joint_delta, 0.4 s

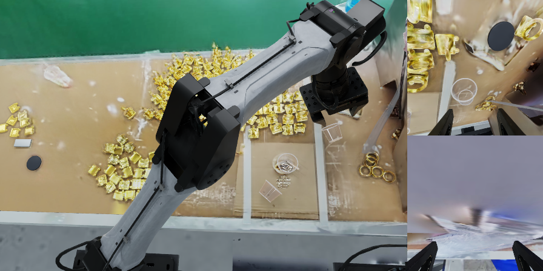R joints -97 94 82 -85 -57 -102, 111 -535 233, 84 -3 -54, 0 -100 5, 95. L joints -47 144 134 -73 18 -63, 312 -164 65, -14 -29 -95, 27 -93 25, 54. Camera 1 3 696, 39 14 -91, 5 -99 -13

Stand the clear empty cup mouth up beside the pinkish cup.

L483507503492441464499
